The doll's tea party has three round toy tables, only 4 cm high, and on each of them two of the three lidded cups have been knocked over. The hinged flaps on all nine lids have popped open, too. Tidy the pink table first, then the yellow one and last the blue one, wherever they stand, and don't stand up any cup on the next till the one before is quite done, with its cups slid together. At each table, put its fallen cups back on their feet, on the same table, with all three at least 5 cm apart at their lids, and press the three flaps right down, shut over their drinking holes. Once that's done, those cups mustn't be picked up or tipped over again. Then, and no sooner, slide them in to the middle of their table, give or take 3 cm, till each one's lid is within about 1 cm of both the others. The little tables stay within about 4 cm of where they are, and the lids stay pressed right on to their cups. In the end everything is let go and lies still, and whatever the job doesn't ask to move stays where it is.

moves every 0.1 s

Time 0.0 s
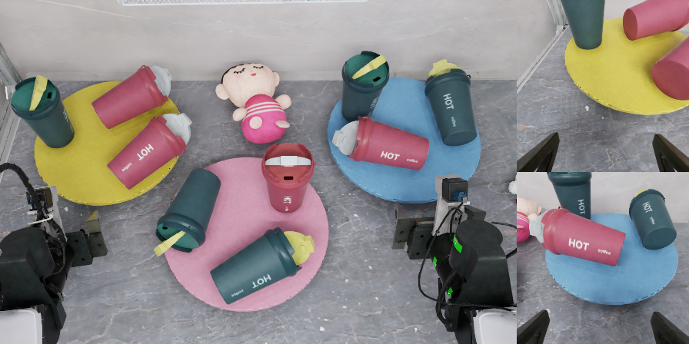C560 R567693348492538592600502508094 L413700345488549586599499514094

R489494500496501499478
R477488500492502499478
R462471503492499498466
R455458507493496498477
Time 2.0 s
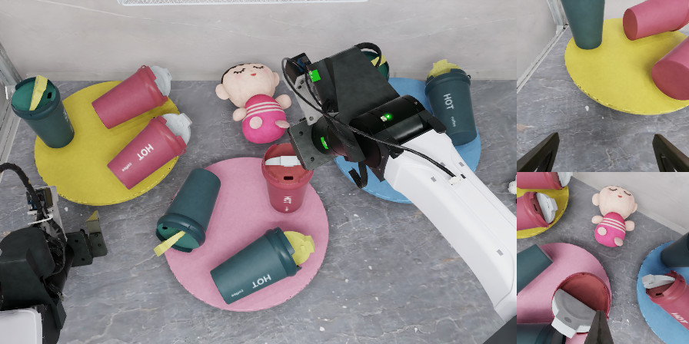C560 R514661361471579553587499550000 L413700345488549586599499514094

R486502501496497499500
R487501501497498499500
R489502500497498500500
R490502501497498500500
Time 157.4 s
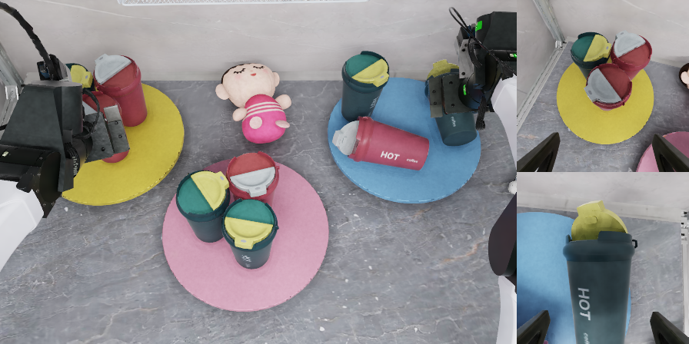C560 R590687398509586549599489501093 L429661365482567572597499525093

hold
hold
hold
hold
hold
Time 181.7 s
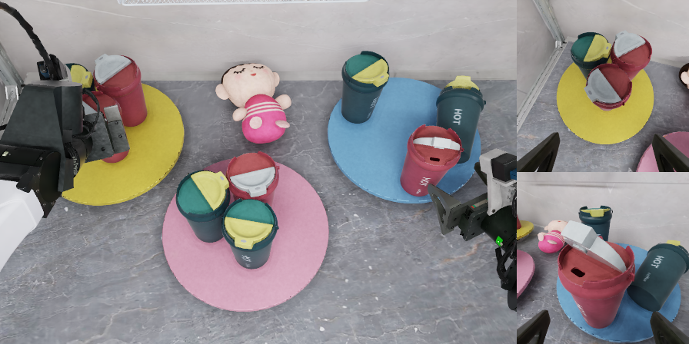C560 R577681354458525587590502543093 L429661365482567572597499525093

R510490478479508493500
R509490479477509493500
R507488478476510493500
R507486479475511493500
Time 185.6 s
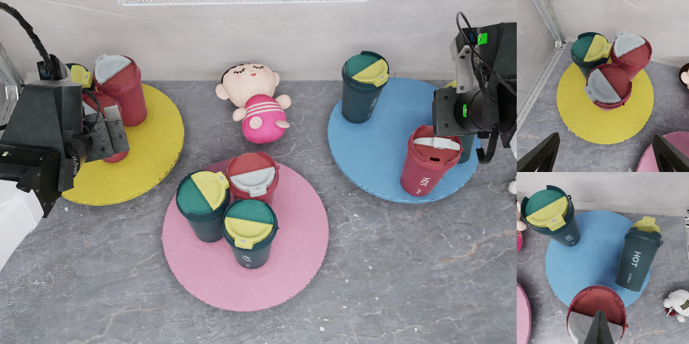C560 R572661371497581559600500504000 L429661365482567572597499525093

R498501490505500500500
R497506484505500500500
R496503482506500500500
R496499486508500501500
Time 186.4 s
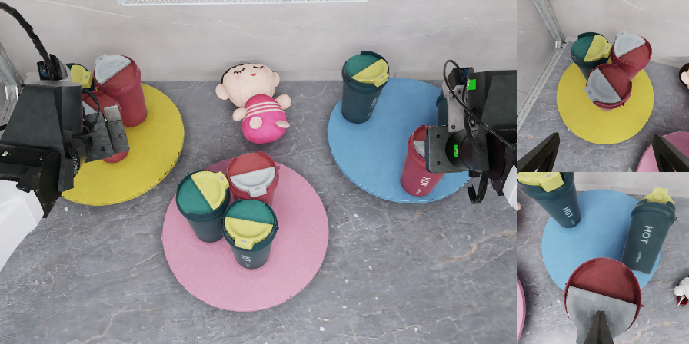C560 R570671361497581558600500504000 L429661365482567572597499525093

R498511493503500500500
R499506495503500500500
R500508493
R500512488497500500500
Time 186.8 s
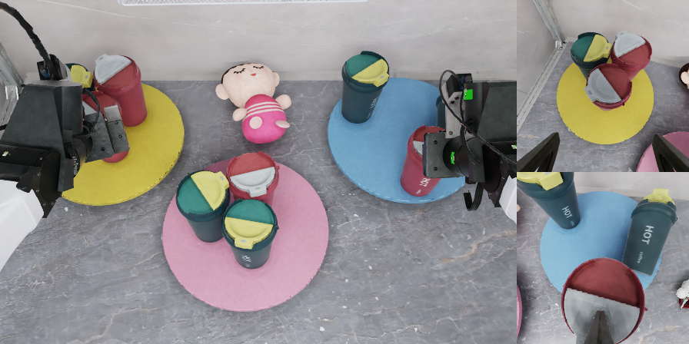C560 R570673362498579562600500504000 L429661365482567572597499525093

R500515482494500500500
R499503485491500501500
R498492490490501502500
R505484498489504506500
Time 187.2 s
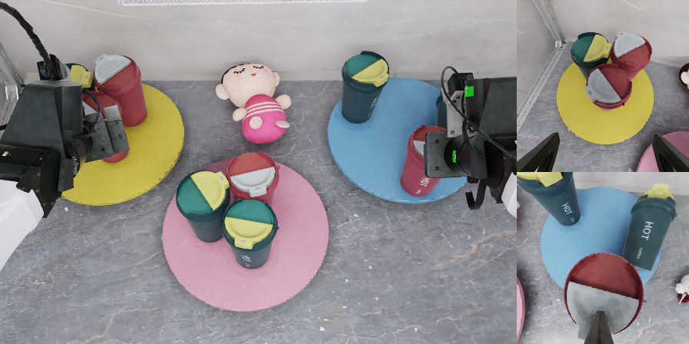C560 R570670361498581559600501503000 L429661365482567572597499525093

R511481508491508510500
R518491513489511514500
R524501514486513516500
R526509518486512516523
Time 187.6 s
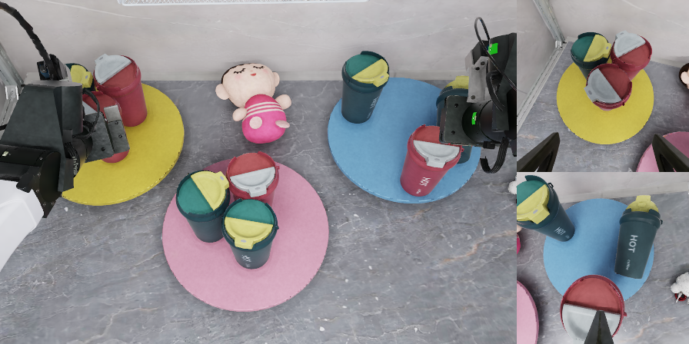C560 R576665369496584554599511491003 L429661365482567572597499525093

R525513520488509515523
R522512519490507514516
R522515520492505512534
R522517521493503511534
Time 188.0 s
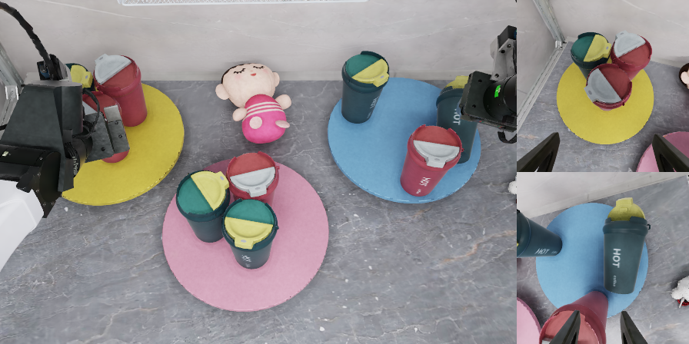C560 R585668378491587548596520481047 L429661365482567572597499525093

R521519519493502509518
R522521520495502507538
R522520521497501505538
R521517521499501504520
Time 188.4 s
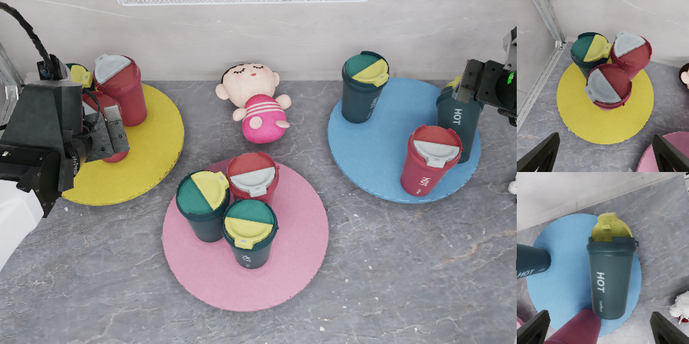C560 R593673387489588546594524477093 L429661365482567572597499525093

R515512514499500503500
R506517505497499503500
R499520498495498503500
R496522498495497503500
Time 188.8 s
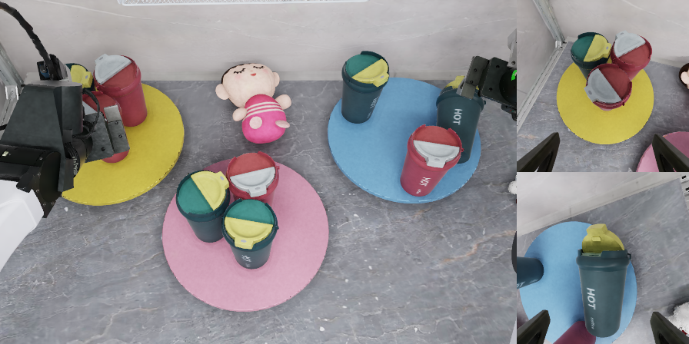C560 R596677390489588546594525475093 L429661365482567572597499525093

R496524498495497503500
R496524498495498503500
R497522498495498503500
R497521498496498502500
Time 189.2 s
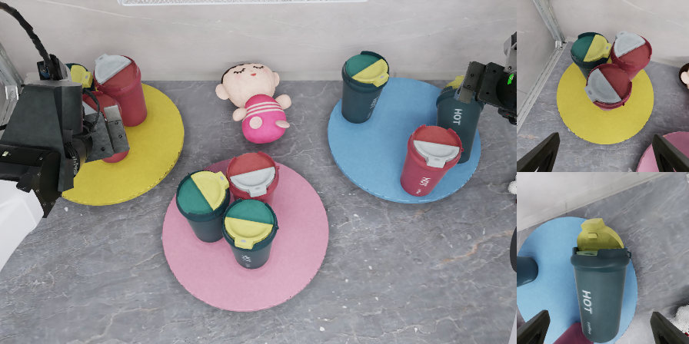C560 R596680390488589543593525474093 L429661365482567572597499525093

R497521499496498502500
R496520499496498502500
R496519500497497502500
R496516500497497502500
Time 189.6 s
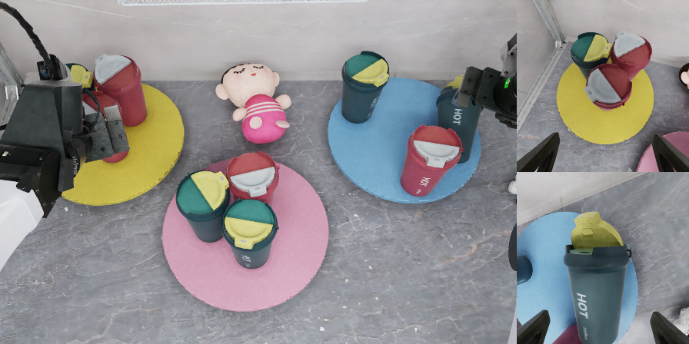C560 R596684390488590541593524474093 L429661365482567572597499525093

R496513500498497502500
R496510500499498502500
R496507500499498502500
R496507500499498502500
R496507500499497502500
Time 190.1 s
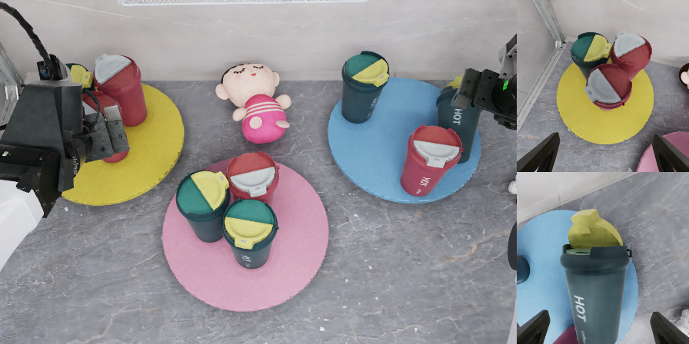C560 R596685390488591540593525474093 L429661365482567572597499525093

R496507500499498502500
R497506499
R498504499
R499503499
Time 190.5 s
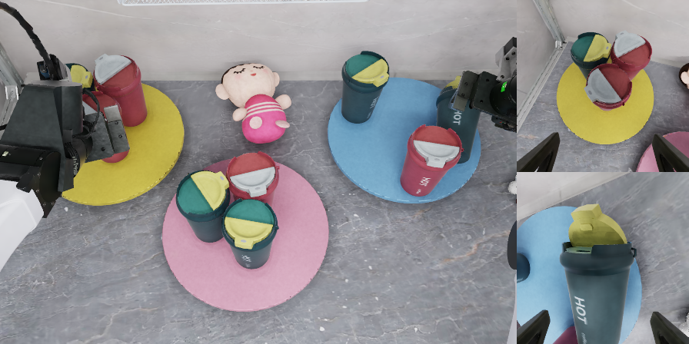C560 R595687390486591539593526474093 L429661365482567572597499525093

hold
hold
hold
hold
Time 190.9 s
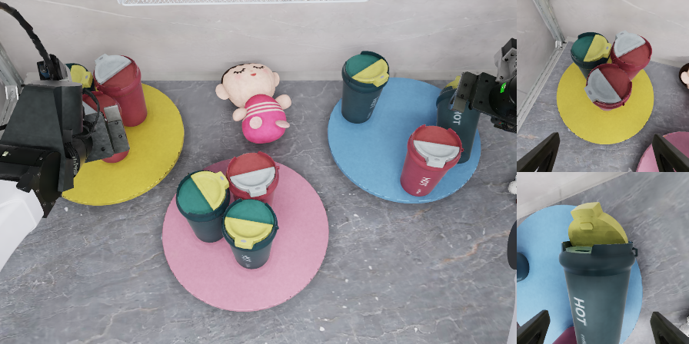C560 R595687390485591539593526475093 L429661365482567572597499525093

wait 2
R498509506
R496520513502501499500
R494531516501500499500
R493540515
R496536514
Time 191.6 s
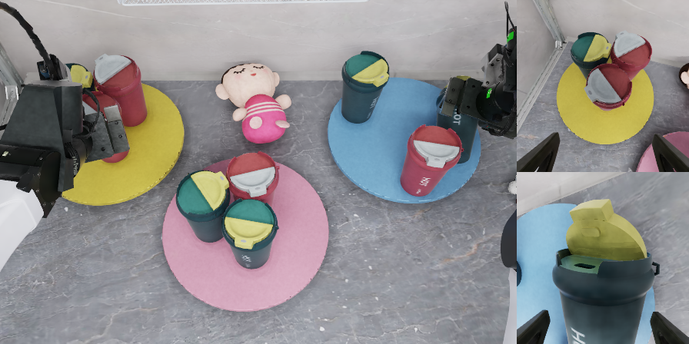C560 R592695393484591539594526477093 L429661365482567572597499525093

R498529511499501500500
R502514509
R503505507
R503497506502502499500
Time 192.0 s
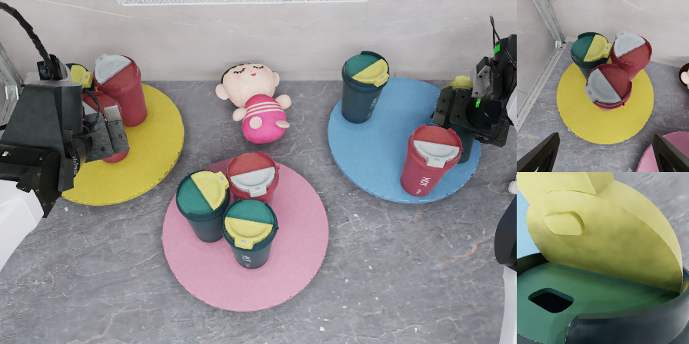C560 R591703394484592537594526477093 L429661365482567572597499525093

R503492507503502499500
R503492506503502499500
R503493506503502499500
R503494505502502499500
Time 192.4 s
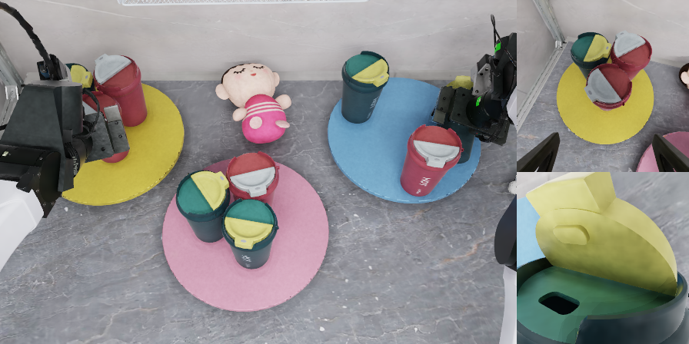C560 R591702395484591538594526478093 L429661365482567572597499525093

R503495503
R502497502501502499461
R501502498499501500461
R501504498499501500477
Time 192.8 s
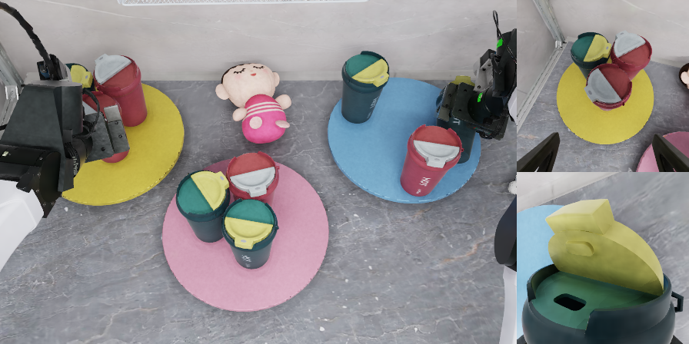C560 R592700396485590540594526477077 L429661365482567572597499525093

R501504498499500500477
R501503498499500500477
R500485506503501502490
R500466515508501504490
R501447520515502506490
R501432520523502508490
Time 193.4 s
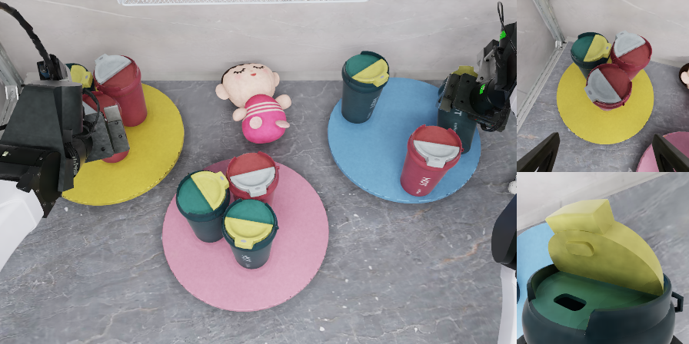C560 R592696399485588545593528476077 L429661365482567572597499525093

R499425518527501510490
R501427516525501508490
R503427521525500505490
R504419525529500504490
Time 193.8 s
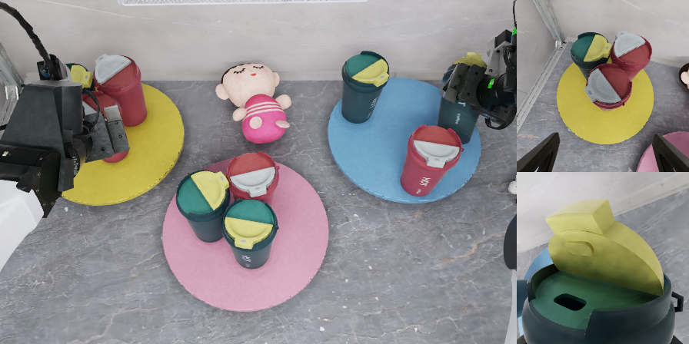C560 R592688402481581556590537478077 L429661365482567572597499525093

R501416524531498505490
R501425519527498504490
R502414523531497504490
R502423518527498503490
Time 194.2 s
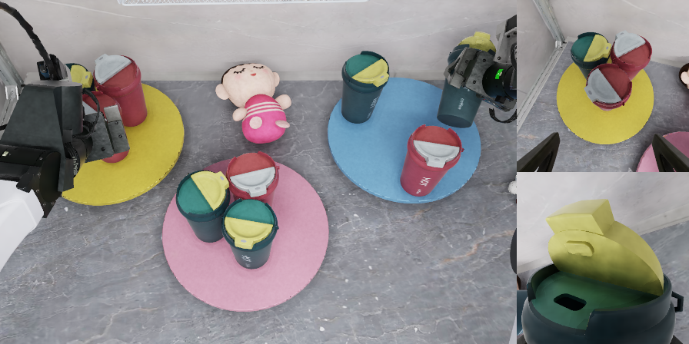C560 R592680406479571567589542484077 L429661365482567572597499525093

R500418519530496502490
R500428514525496501490
R499420516530494501490
R500427512526495501490
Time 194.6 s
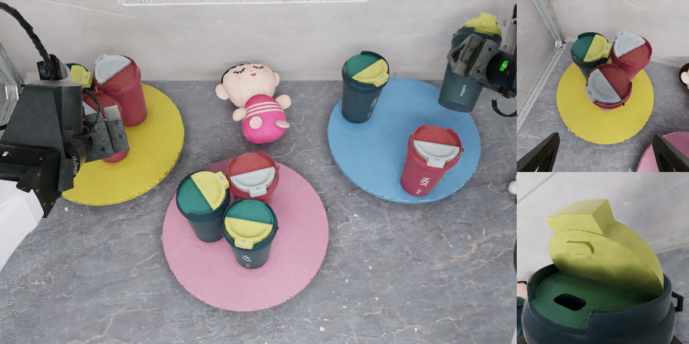C560 R591673410476561575589546491077 L429661365482567572597499525093

R498422512531493500490
R499426509527494499490
R497421510532492498490
R498425508528493498490
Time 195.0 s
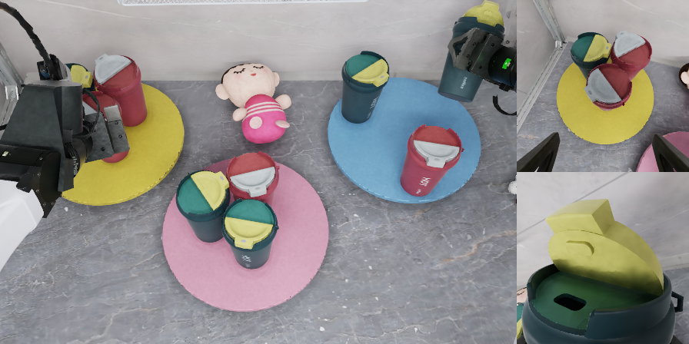C560 R591669413473551582588547500077 L429661365482567572597499525093

R495425506532490497490
R493424504536488496490
R494428502532490496490
R491431499534488494490
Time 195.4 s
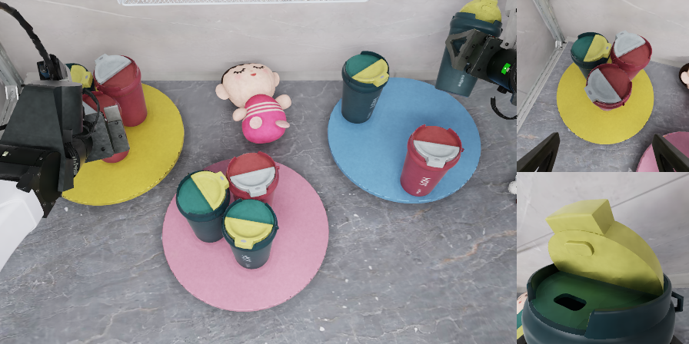C560 R589667414467539586587547512077 L429661365482567572597499525093

R488432497537485493490
R484442491540482491490
R482448488542481490490
R481458484543480489490
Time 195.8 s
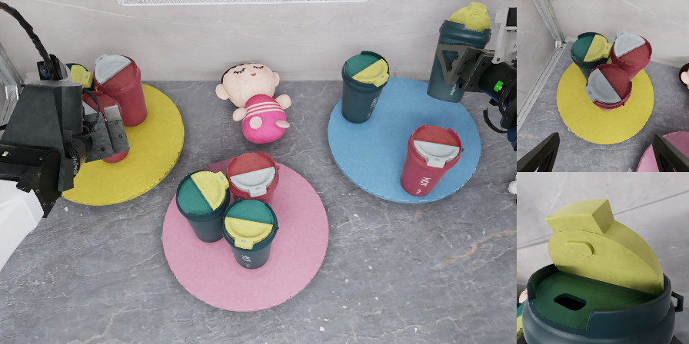C560 R584670412457524587585542531077 L429661365482567572597499525093

R480462482544479488490
R486458486538483489490
R489474487533485489490
R492493486528486489490
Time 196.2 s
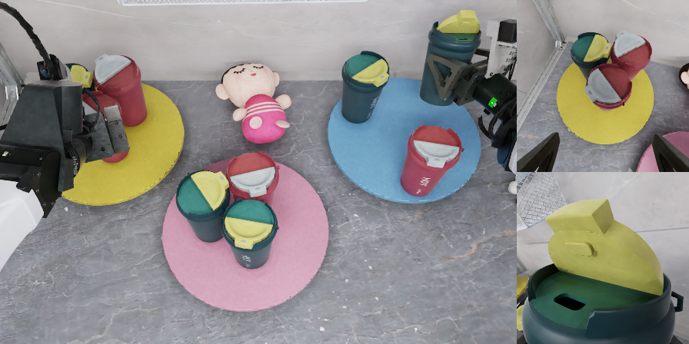C560 R579667409444505583581526553077 L429661365482567572597499525093

R494508484525487489490
R496515485523487491490
R498511487521488492490
R499501489521490492490
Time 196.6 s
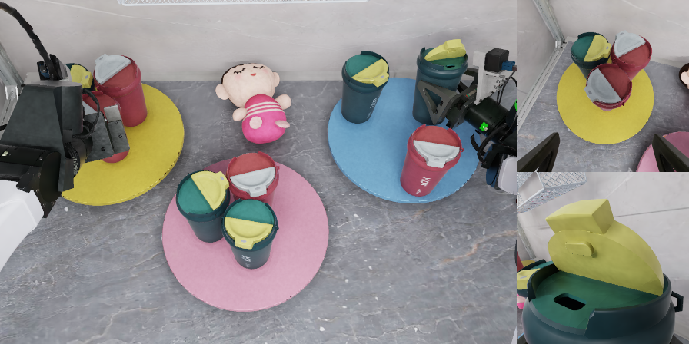C560 R577679406435499576575517564077 L429661365482567572597499525093

R500489490520492493490
R502484494518495494490
R504484497516496494490
R506488500514497495490
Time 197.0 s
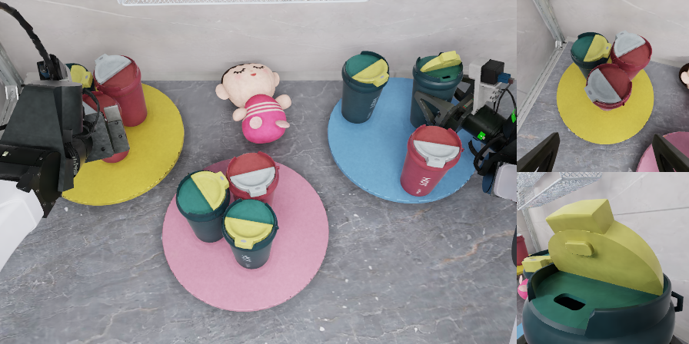C560 R575682404431496572572511569077 L429661365482567572597499525093

R508489502513498496490
R508488503512499496490
R508486503512499497490
R508485503512499497490
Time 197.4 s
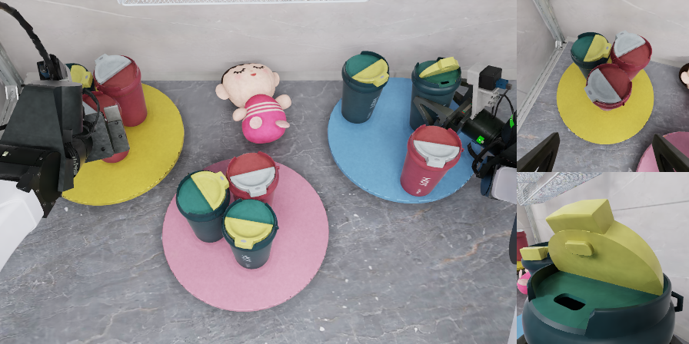C560 R576685404430494571570508571077 L429661365482567572597499525093

R508485503511499497490
R507485502509499497490
R507485501508500498490
R507485501507500498490
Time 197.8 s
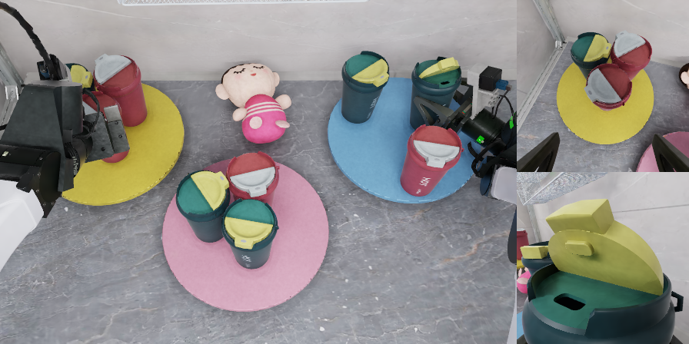C560 R576685405429493570570506571077 L429661365482567572597499525093

R507485501507500498490
R507485501507500498490
R506486501507501498490
R504488501505501498490
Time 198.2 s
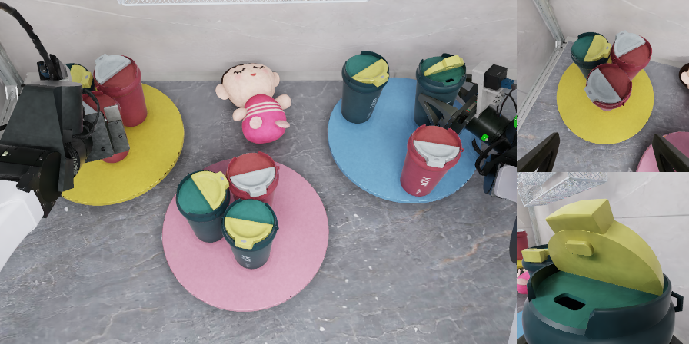C560 R578683405429491570570502571077 L429661365482567572597499525093

R501493501503500499490
R499496501
R499496501
hold
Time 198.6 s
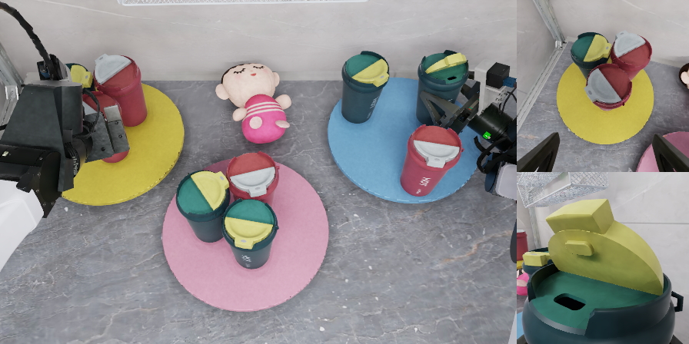C560 R578681405429490570570500571077 L429661365482567572597499525093

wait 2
R499508500
R499514500
R499517500
R499519500
